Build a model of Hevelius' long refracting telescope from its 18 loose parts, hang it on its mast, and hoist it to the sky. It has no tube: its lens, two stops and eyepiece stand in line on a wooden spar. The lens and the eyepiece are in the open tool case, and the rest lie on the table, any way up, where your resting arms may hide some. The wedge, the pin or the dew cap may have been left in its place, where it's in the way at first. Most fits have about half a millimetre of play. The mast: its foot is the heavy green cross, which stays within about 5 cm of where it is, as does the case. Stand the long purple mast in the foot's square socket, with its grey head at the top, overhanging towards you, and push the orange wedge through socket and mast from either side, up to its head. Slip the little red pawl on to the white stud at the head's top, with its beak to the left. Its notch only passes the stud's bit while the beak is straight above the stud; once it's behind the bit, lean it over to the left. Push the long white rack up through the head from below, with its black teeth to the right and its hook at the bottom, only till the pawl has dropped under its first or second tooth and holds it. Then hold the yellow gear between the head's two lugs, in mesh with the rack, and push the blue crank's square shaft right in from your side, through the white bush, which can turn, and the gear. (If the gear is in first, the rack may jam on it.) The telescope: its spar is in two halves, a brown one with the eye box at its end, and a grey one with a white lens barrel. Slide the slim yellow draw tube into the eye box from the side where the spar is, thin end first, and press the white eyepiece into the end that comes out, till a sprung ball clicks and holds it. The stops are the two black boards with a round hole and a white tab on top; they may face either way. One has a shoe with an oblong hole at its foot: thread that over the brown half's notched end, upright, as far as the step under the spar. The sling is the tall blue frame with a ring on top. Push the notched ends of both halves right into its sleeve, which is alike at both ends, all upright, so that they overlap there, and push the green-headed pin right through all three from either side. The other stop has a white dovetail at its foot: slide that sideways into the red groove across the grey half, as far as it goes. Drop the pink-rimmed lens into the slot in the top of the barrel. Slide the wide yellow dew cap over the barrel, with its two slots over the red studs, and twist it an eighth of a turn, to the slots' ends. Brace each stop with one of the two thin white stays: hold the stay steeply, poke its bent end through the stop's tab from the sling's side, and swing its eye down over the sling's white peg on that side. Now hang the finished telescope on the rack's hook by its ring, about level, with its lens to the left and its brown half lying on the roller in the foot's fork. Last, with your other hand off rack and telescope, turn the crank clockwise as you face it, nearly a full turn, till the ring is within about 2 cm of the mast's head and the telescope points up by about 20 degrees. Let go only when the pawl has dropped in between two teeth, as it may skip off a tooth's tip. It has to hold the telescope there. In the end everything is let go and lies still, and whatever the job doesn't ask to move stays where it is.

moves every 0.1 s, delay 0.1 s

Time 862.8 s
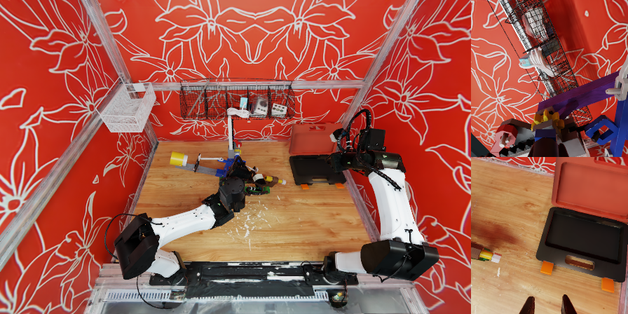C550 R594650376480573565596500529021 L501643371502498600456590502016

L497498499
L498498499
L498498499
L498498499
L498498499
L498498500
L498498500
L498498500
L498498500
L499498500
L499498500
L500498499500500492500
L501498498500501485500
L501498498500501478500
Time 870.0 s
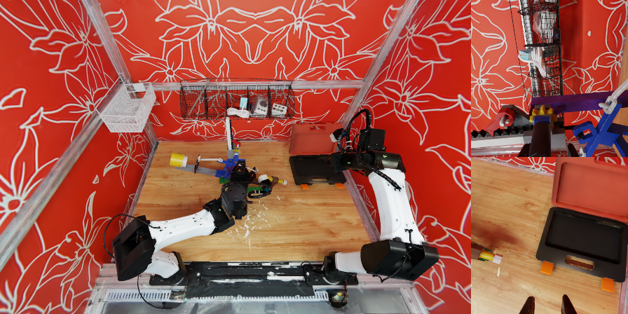C550 R594650376480573565596500529021 L503644362503500600492600501029

L483496470500499484500
L480498476498499470500
L476501479496500455500
L476502478495501445500
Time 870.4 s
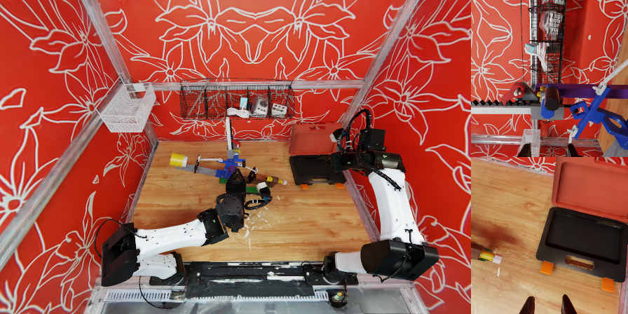C550 R594650376480573565596500529021 L500643353504499600514599500029

L476504476494503438500
L476506476493503433500
L477506476493504432500
L478508477492504433500
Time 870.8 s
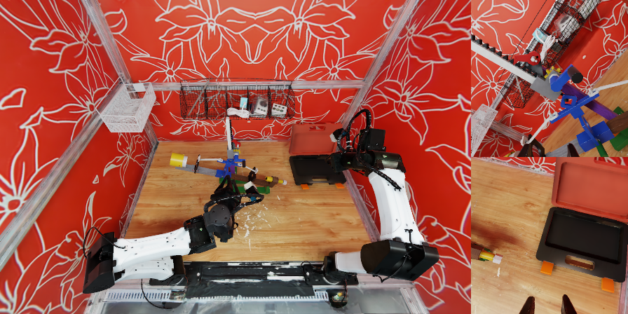C550 R594650376480573565596500529021 L493642345508500600570571494029

L480508479493503439500
L482508482493502445500
L486508487494501457500
L488508490495501467500
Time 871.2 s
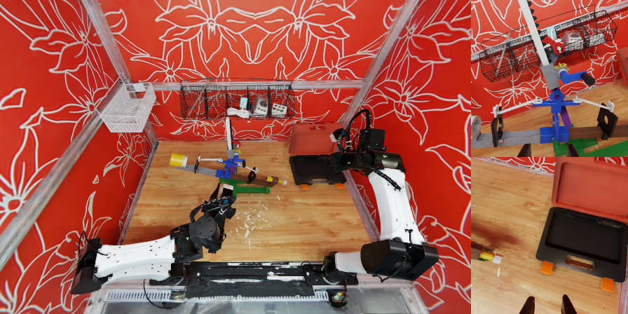C550 R594650376480573565596500529021 L488643338512499599597520488029

L492507495497500480500
L495506497498499490500
L497505499499499496500
L497504500
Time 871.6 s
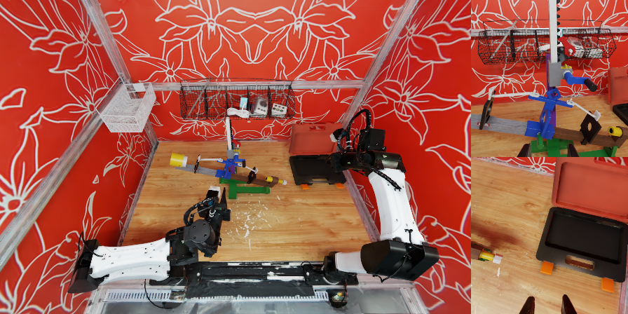C550 R594650376480573565596500529021 L486643336512499599599501488029

L498504500
L498504500
L498503500
hold
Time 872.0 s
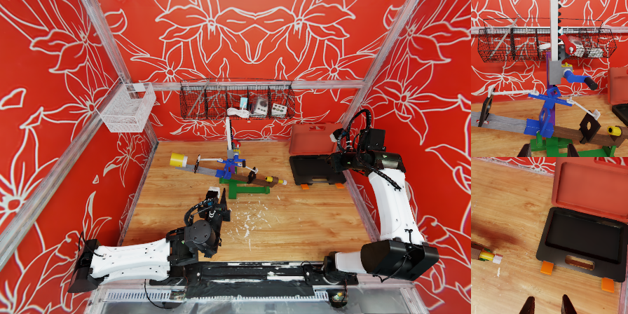C550 R594650376480573565596500529021 L486644336512499599599501488029

hold
hold
hold
R486501507502500500480
R473501513505501499480
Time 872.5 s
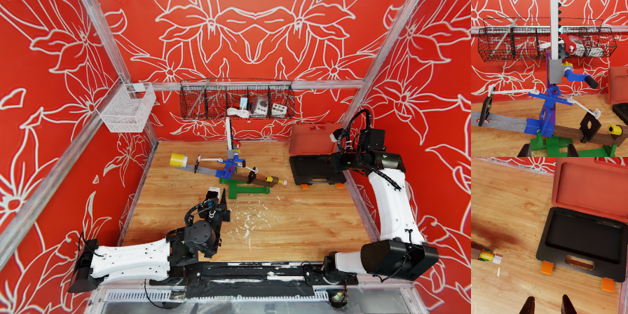C550 R594650376480573565596500529006 L486644336512499599599501488029

R454504517510503499494
R444504517514506499500
R441501515520509502500
R442495516525512506500
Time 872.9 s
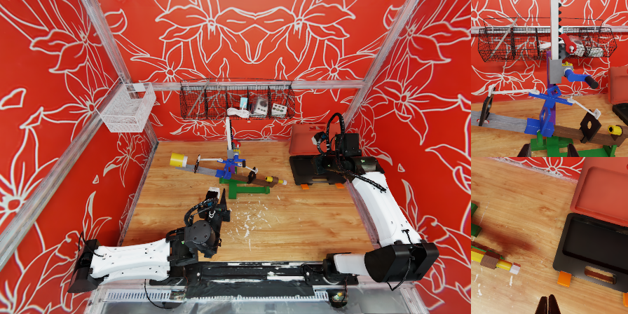C550 R573657378477570568594497534000 L486644336512499599599501488029

R444494515527515511500
R443493515528515516500
R443492511529515522500
R443490508529515526500
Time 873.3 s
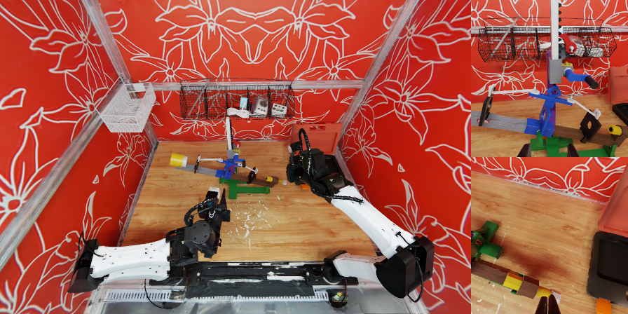C550 R550664377475555580595499530000 L486644336512499599599501488029

R443488504527514531500
R442488502526513535500
R442492496522512538500
R443495491520510541500
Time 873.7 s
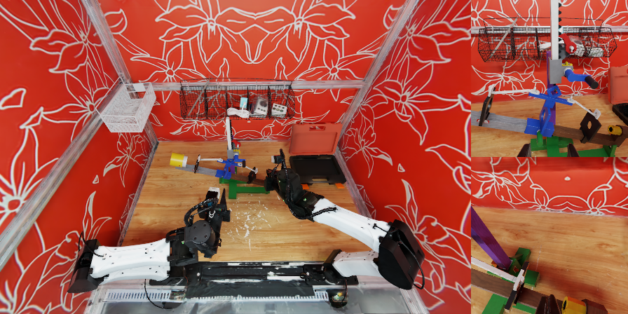C550 R528670373469532589595517527000 L486644336512499599599501488029

R445494486517509544500
R447493483515508547500
R449494478512507548500
R452496474509505549500
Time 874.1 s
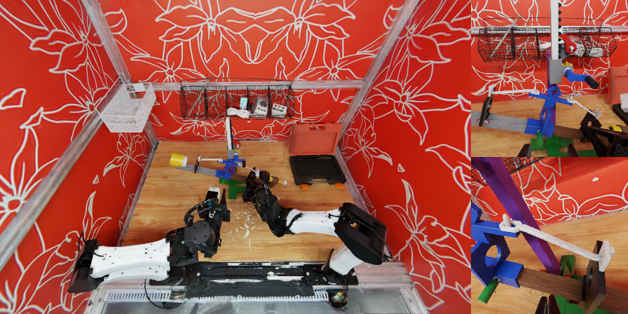C550 R507677366463512592585545529000 L486644336512499599599501488029

R454497471505504549500
R454494470503503550500
R464492487501503545500
R475496504500503538500
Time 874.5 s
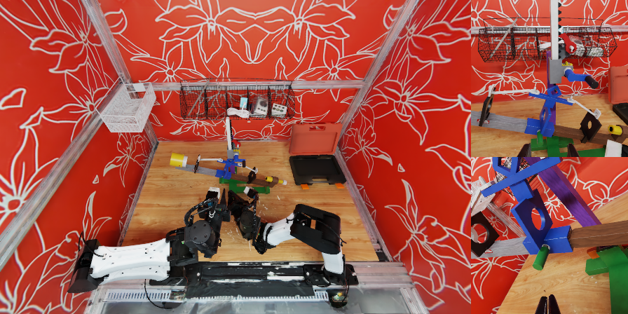C550 R488683355459496591560573531000 L486644336512499599599502488029

R491495522499504527500
R501495531500504517500
R505495524500503510500
R503498513500501506500
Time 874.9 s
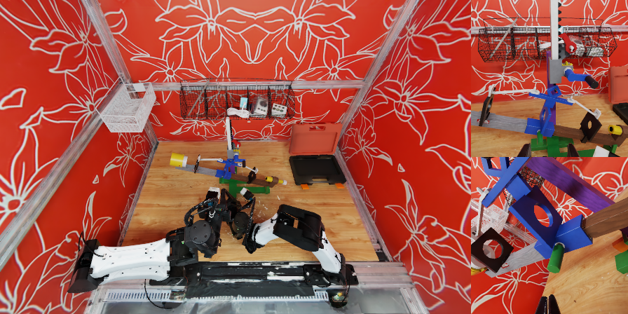C550 R487681363465488593545585528000 L486644336512499599599502488029

R499502503
R497504500
R497504499
R497504499
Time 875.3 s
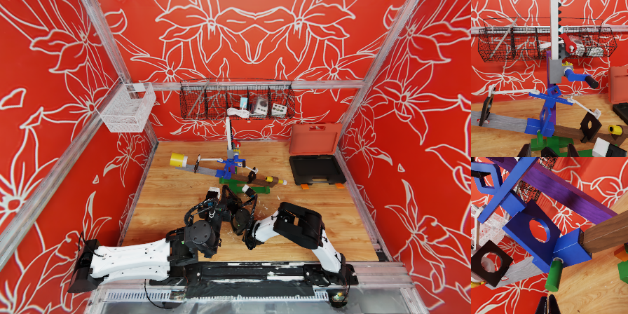C550 R487681363465488593543586527000 L486644336512499599599502488030

R498503500
R498502500
hold
hold
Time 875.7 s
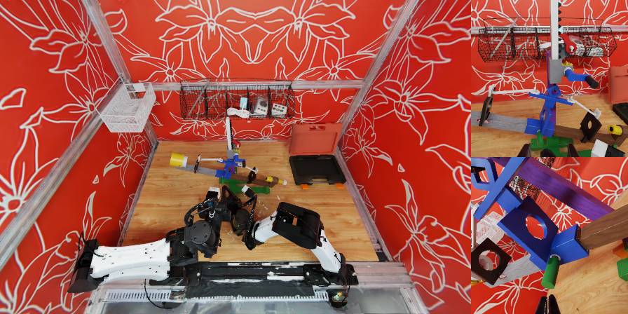C550 R486682363465488593543586528000 L486644336512499599599502488030

hold
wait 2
L499507509499500493510
L497513518498500485510
L494522529496502473506
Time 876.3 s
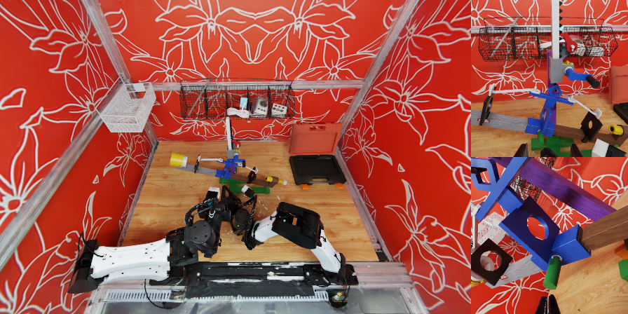C550 R486682363465487593542586528000 L484647339510500600600499490039

L494525534495505462500
L494528535495507454500
L494528534495509450500
L492527530494510448500
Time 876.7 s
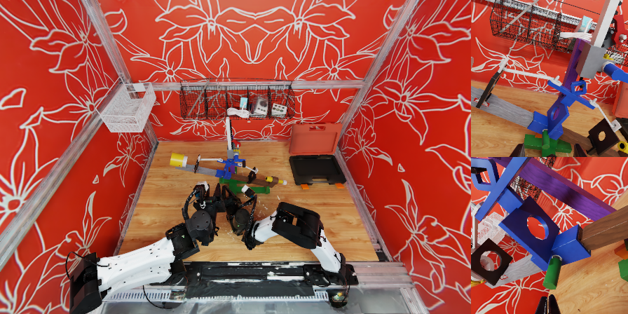C550 R486682363465487593542586528000 L476659351506503600594467496039

L490524527495511446500
L488521521495511445500
L487520518495510446500
L490515515496509450500
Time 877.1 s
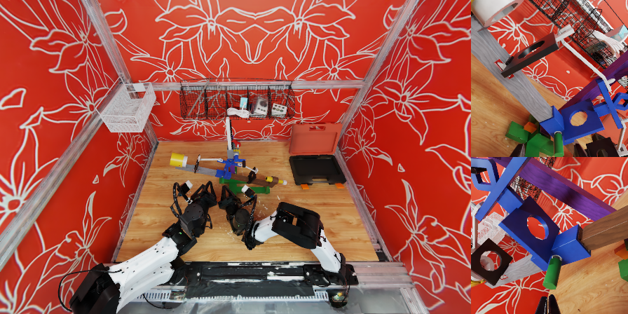C550 R486682363465487593542586528000 L467672359508509599570428500039

L492512515497509454500
L502502520500509466500
L510493525503508476500
L515483518506507484500
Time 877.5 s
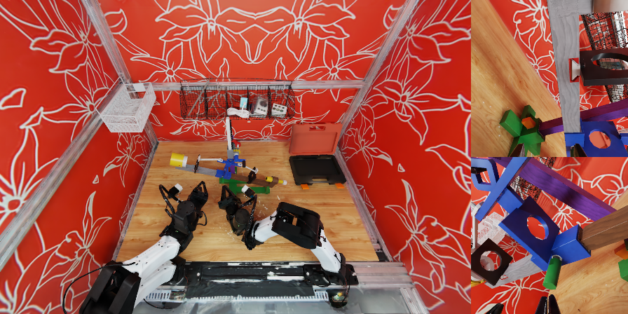C550 R486682363465487593542586528000 L462682364513515598544410508039

L512473512509505488500
L507463507512503490500
L504466507511502492500
L503471506509501494500
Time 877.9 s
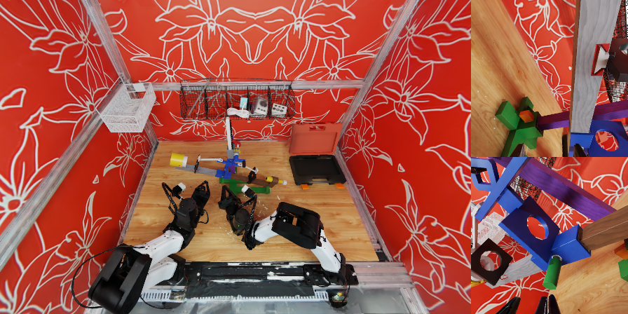C550 R486682363465487593542586528000 L465683366517515597539408507039

L502473506509501494500
L502477505507501496500
L501486502505500497500
L501495501
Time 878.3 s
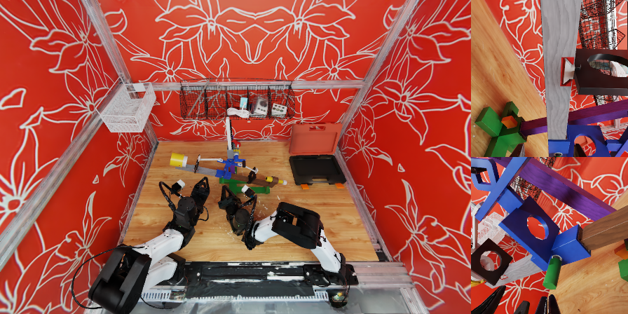C550 R486682363465487593542586528000 L465676368518506598535406500039

hold
L500503500
L500505500
L500505500
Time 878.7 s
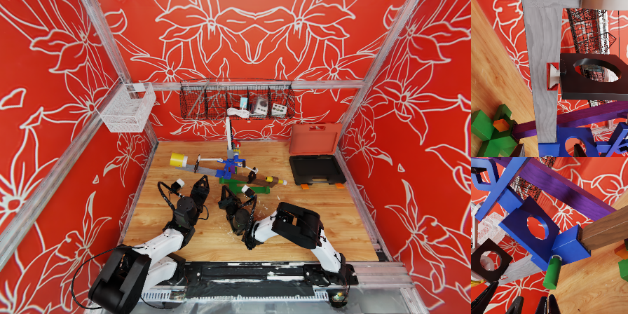C550 R486682363465487593542586528000 L465675368518504598534406498039

L500505500
L500504500
L500503500
L500502499
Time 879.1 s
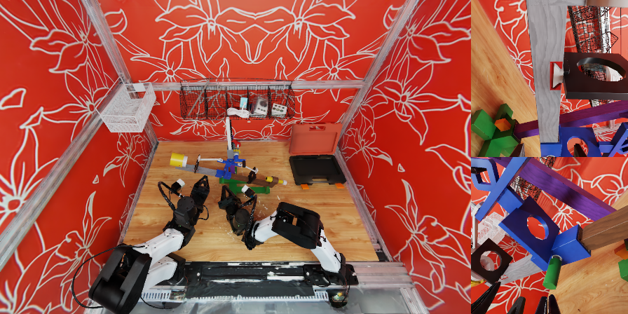C550 R486682363465487593542586528000 L465675368518505598534406499039

L500502499
L500502499
R498500500 L501502506
R496500499 L502503511
R496500502 L505502518
R498501505 L506494520503501500500
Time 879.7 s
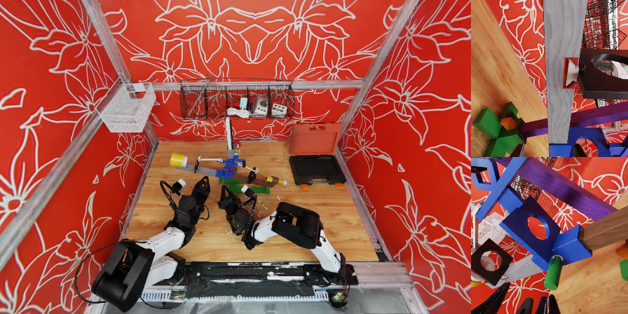C550 R486681364465487593542586528000 L466679370518510598536407503039

R500502505 L504488516505501499500
R499502504 L502486513506501499500
R498502503 L503488511505501499500
R498502504 L503490512504501500500
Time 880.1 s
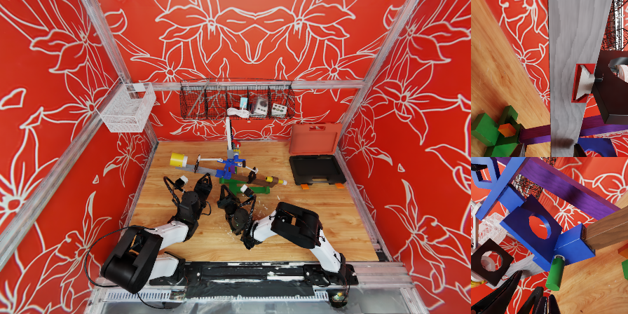C550 R485681364465487593542586528000 L467679375518508598535406502039

R499502503 L503491510504501500500
R499502504 L502491510504500500500
R499502504 L502492510504500500500
R499502504 L502492508504500500500
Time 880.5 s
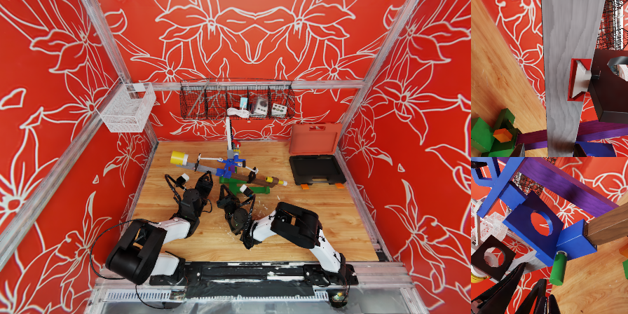C550 R484681364465487593542586528000 L468679377518508598535406501039

R500502504 L501492507504501500500
R500502504 L500492507503500500500
R500502503 L500493506
R500501503 L501493504
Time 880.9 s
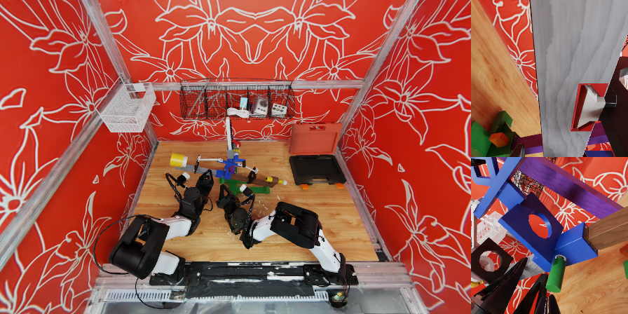C550 R484682365465487593542586528000 L468678379518506598534406500039

L500495503
L500495503
L500495503
L500496503
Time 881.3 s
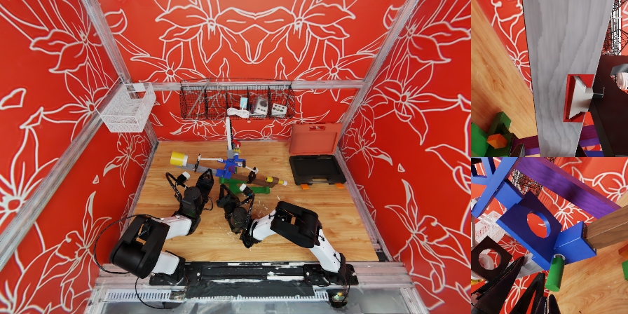C550 R484682365465488593543586528000 L468678379518506598534406499039

L500497502
L499498501
L499498500
L500498500
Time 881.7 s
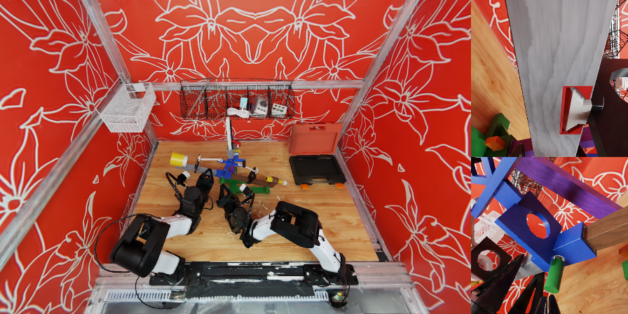C550 R484682365465488593543586528000 L468677379518505598535406499039

hold
hold
hold
L501499500500501500495
L500500500500501500495
